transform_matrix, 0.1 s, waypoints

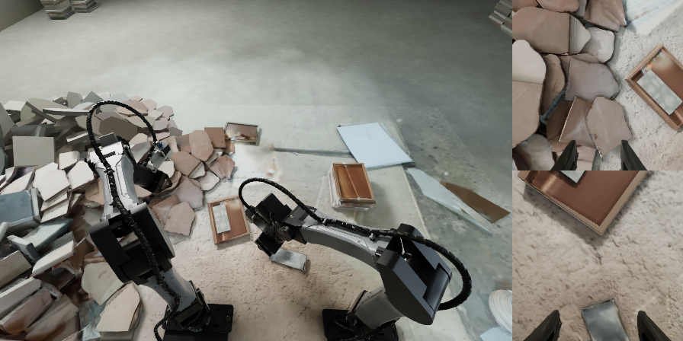R 219 34 82, 20 30 -93, 81 -59 -2, 67. L 349 374 208, 45 -23 -87, -43 -90 1, 39. Camera -101 43 824, 64 4 -77, 4 -100 -2
right matrix: 0.556 0.807 0.201 0.219 0.748 -0.591 0.303 0.034 0.363 -0.018 -0.932 0.082; gripper: 0.067
left matrix: 0.783 -0.432 0.447 0.349 -0.369 -0.902 -0.226 0.374 0.500 0.012 -0.866 0.208; gripper: 0.039

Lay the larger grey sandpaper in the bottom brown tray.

right matrix: 0.369 0.917 0.152 0.200 0.842 -0.399 0.362 -0.006 0.392 -0.006 -0.920 0.085; gripper: 0.069
left matrix: 0.784 -0.434 0.444 0.349 -0.370 -0.901 -0.227 0.374 0.498 0.014 -0.867 0.207; gripper: 0.040
